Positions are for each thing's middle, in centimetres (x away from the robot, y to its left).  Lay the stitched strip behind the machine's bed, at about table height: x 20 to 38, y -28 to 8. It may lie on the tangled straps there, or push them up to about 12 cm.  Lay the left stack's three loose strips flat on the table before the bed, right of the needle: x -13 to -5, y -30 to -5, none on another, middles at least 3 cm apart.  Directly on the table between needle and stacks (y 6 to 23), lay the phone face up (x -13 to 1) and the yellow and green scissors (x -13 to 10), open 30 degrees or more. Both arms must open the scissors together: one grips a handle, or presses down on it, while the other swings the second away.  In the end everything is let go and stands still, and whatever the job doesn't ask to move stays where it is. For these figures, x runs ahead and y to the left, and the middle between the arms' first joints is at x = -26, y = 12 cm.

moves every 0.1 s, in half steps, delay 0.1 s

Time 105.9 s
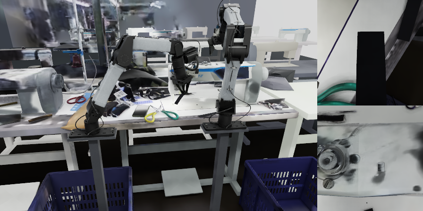C522 R582550559495587549599499513085 L537595525524596515561497421020

L626588536515538492500
L607600527511536495500
L569602514506528503500
L540600504501520506500
L515590494499514510500
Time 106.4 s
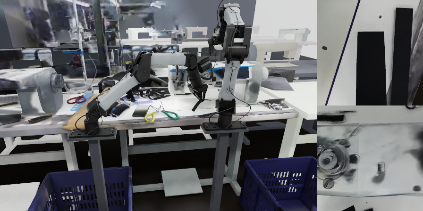C522 R582550559495587549599499513085 L559609533533593517545500411020

L509580493497510510500
L503572492497506510500
L501572492495506509500
L501558492497504510500
L503548492497504506500
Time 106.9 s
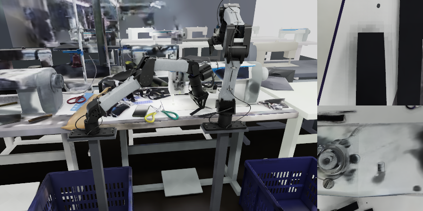C522 R582550559495587549599499513085 L560619533529594515542501409020

L503538492497504506500
L501534492497504506500
L501534492497504504500
L499536492497504506500
L497536492497504506500
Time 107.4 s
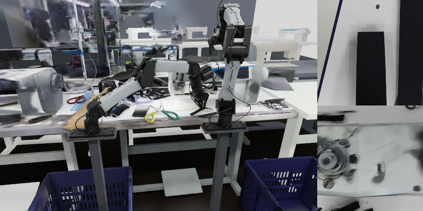C522 R582550559495587549599499513085 L561620533529594515542501409020

L495532491497502506500
L497518493
L499506496
hold
hold
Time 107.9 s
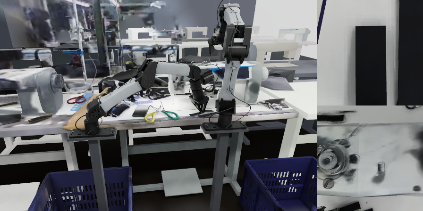C522 R582550559495587549599499513085 L560624532527595513541501409020

hold
hold
hold
L498498500
L498498500
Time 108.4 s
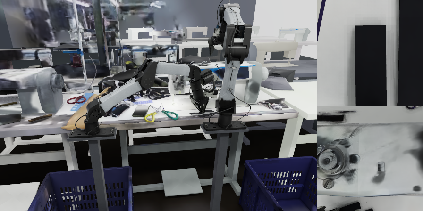C522 R582550559495587549599499513085 L561624532528595513541501409020

hold
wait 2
L498496500500500500514
L498496500500500500511
L502492502
L502492502
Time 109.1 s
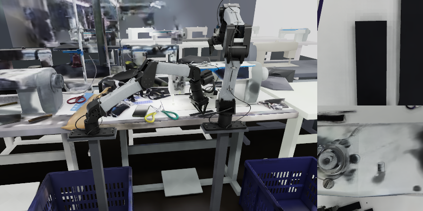C522 R582550559495587549599499513085 L560625532527596513541501409031

L502492502
L502492502
L504480503503500496500
L506466503503500494500
L502446502503498492500
L500424500506496489500
L469406488501490494504
L445394476496482497500
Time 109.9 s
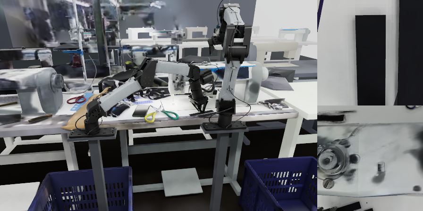C522 R582550559495587549599499513085 L558623531526596512541501409032

L410404463492474503500
L387422454489468507500
L369450455488464510500
L362470460488462512500
L360482476490458513500
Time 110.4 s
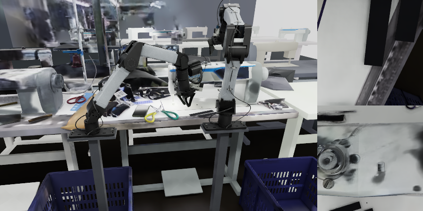C522 R582550559495587549599499513085 L534610520515599508553498415034

L358488490492456511500
L354490515495452505500
L354488532496448501500
L356488544498444500500
L360490549500444498500
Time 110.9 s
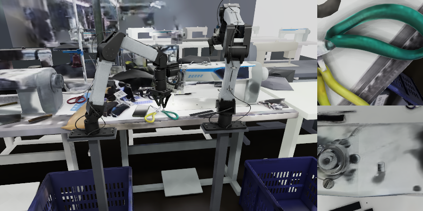C522 R582550559495587549599499513085 L501610518503600503574500433034

L361492555505444495500
L360492559507446495500
L362488563511446493500
L361486565513446494500
L360484563517448494500
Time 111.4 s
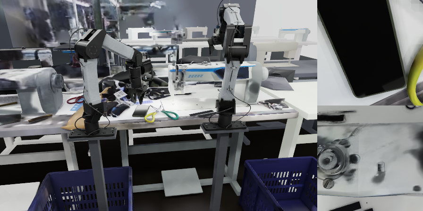C522 R582550559495587549599499513085 L470609528503600505594499467034

L358482562521450495500
L354480558523452497500
L351478553524452499500
L362478545524458501500
L376476537524464503500
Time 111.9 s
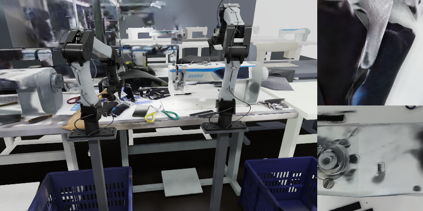C522 R582550559495587549599499513085 L439606538503598520600495506034

L409480527518476505500
L437486519514484504500
L466492513508494503500
L480494509506498503500
L489494508
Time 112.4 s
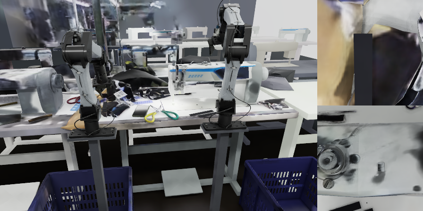C522 R582550559495587549599499513085 L425604542499596528598495521034

L491494509
L491494509
L491492509
L493494505
L495494505
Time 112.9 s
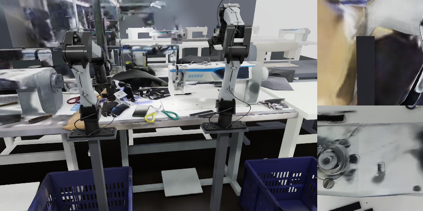C522 R582550559495587549599499513085 L424604542499596529598495521034

L497496504
L497496504
L497498504
L499498504
L500498502
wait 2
L500508500496500501500
L500518500492500501500
L499546496480498501500
L499572492470498500500
L499576490468498499500
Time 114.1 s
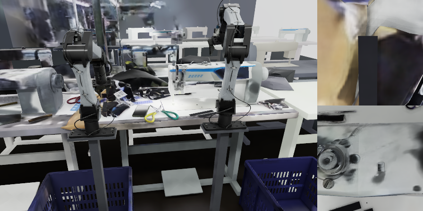C522 R582550559495587549599499513085 L423607542498597525598497521034

L499566490472498500500
L501548492480498501500
L501536494484498500500
L501524496490498501500
L501520496492498501500
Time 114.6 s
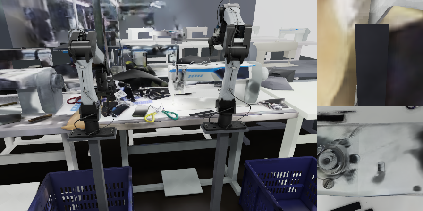C522 R582550559495587549599499513085 L423618540498600509598500521034

L500514498494498499500
L500512498494498499500
L502510498
L502508498
L502508498
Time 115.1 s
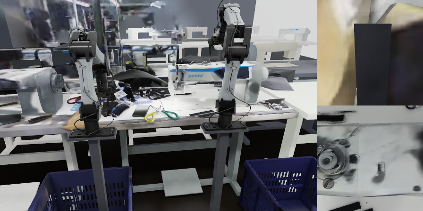C522 R582550559495587549599499513085 L423619540498600508598500521034

L502508498496498499496
L502506500
hold
hold
hold
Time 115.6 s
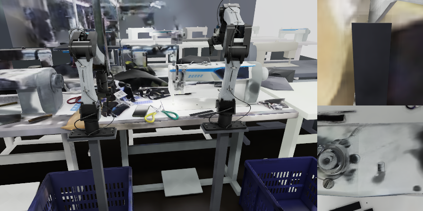C522 R582550559495587549599499513085 L423619540498600506598501522031

hold
L500500500500500500485
L500500498500500500485
L501502496498500500492
L501502496
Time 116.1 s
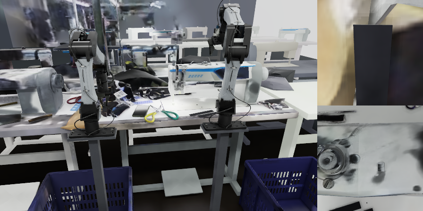C522 R582550559495587549599499513085 L423619541498600507597500522019

L501502496
L501502496
L500488500504500501507
L499474504508500501500
L499444504506500501500
L500414502502500500500
L498408514506500501500
L499418518508500501500
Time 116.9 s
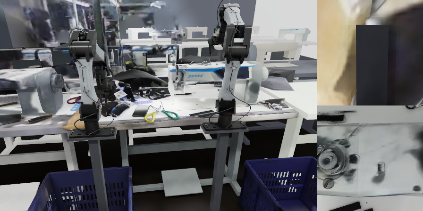C522 R582550559495587549599499513085 L423613538498600502597501522019

L498448512506500501500
L499468510508500501500
L499480508508500501500
L499482506508500501500
L499482506508500501500
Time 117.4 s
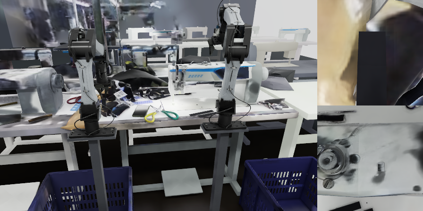C522 R582550559495587549599499513085 L423607540498600502597501522019

L499482506508500501500
L499484506506500501500
L499488504
L500494502
L500498500
hold
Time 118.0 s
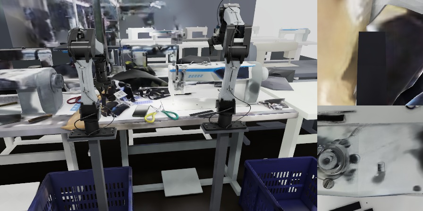C522 R582550559495587549599499513085 L423605540498600505597501523019

hold
L512500498498506500500
L525504495498510500500
L558508490494524497500
L585514484490534497500
L619516473486546496500
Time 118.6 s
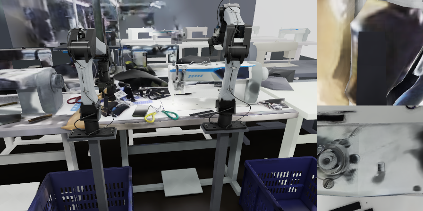C522 R582550559495587549599499513085 L429605540498600504599501514019

L638518467486552496500
L647526462484554496500
L646530456484554496500
L645534450484554496500
L645534448484554496500
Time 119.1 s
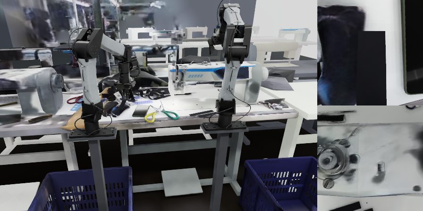C522 R582550559495587549599499513085 L458607533498600499596501473019

L647528448488554496500
L647524448491554495500
L647524448495554493500
L647528450497554493500
L647530460499554492500
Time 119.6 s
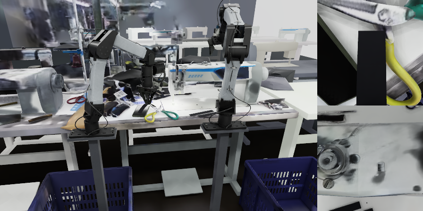C522 R582550559495587549599499513085 L489609523500600497578499438019

L648530471499552490500
L647512493506544485500
L644498511511538479500
L643482533516530476500
L639476546520526475500
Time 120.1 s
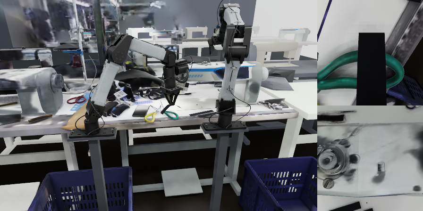C522 R582550559495587549599499513085 L521607521512599503557496418019

L631498559519524479500
L624522568521524483500
L596562564515522494500
L571588557510520501500
L537600536503516508500
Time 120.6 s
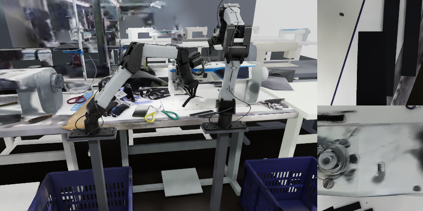C522 R582550559495587549599499513085 L548604533530594514545499411019

L515600522498510512500
L500590514496506514500
L496582512494504511500
L492576511494504511500
L491572509494504511500
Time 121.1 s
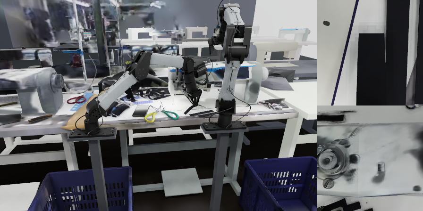C522 R582550559495587549599499513085 L551616535525596512541501409019

L493558509497502508500
L495548509497502506500
L495540509497502506500
L493540509497502506500
L493540509497502506500
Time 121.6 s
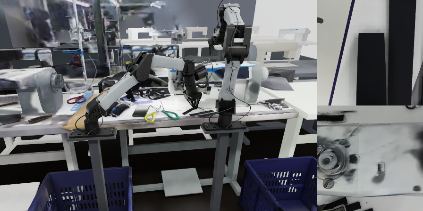C522 R582550559495587549599499513085 L551619535524597511541501409019

L493542509497502506500
L493536507497502506500
L495524503
L500508502
L502498500
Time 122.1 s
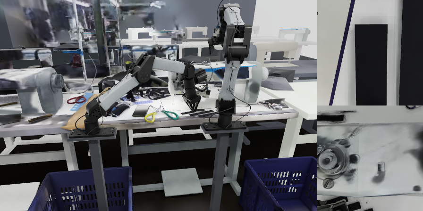C522 R582550559495587549599499513085 L549625536520597510540501409019

hold
L502498498500500498514
L502498500500500498511
L498500498500500500505
L496500497
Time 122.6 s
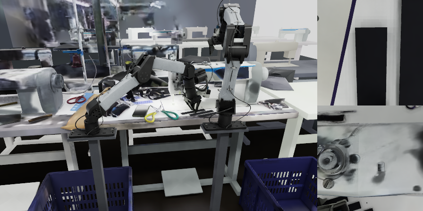C522 R582550559495587549599499513085 L550625536521597511540501408031

hold
L496500497
L498492498
L498484500500500498500
L502472500501500496500
L504460501503500492500
L506444503505500491500
L506430503506500487500
L503410494508500483500
L498398488511502479500
L487394476514502476500
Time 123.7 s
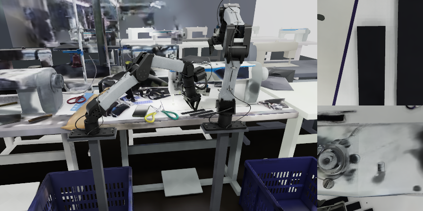C522 R582550559495587549599499513085 L550621536524596512540501408031

L477398464512504475500
L458408456509504477500
L451416449510504475500
L439424443510506473500
L434428440508506473500
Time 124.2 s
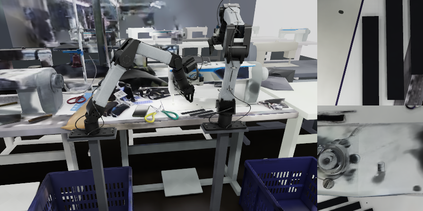C522 R582550559495587549599499513085 L542607532539590519540502408031

L426434439508506471500
L422440438508508469500
L420448440508508469500
L421454442508508469500
L440466453508506475500
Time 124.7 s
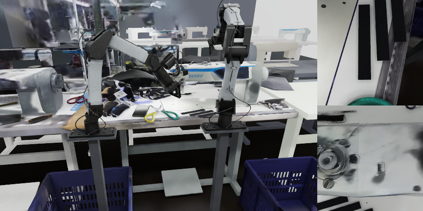C522 R582550559495587549599499513085 L525597521557578525538502408031

L459476464505506482500
L481484477501506490500
L492490483501504494500
L499488490501504494500
L499486490501504494500
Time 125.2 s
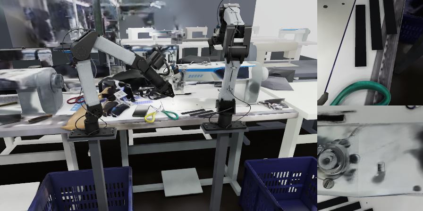C522 R582550559495587549599499513085 L518595517563573526537501407031

L501486490
L501486490
L501488492
L501494494
hold
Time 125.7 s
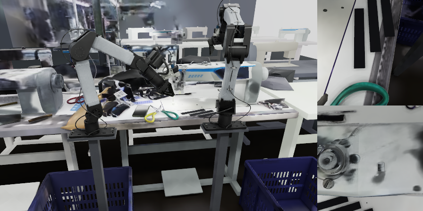C522 R582550559495587549599499513085 L518593516565571526536500407031

hold
hold
hold
hold
hold
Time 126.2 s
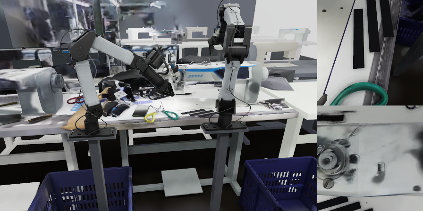C522 R582550559495587549599499513085 L518593516566571525536500407031

hold
hold
hold
hold
hold
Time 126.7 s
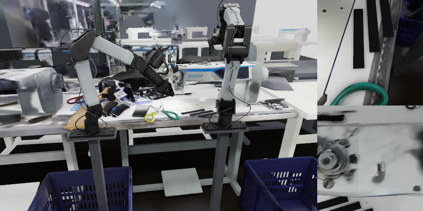C522 R582550559495587549599499513085 L518593516566571525536500407031

hold
hold
hold
hold
hold
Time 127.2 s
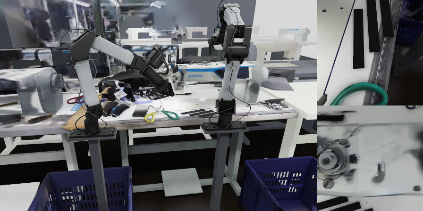C522 R582550559495587549599499513085 L518593516566571525536500407031

done
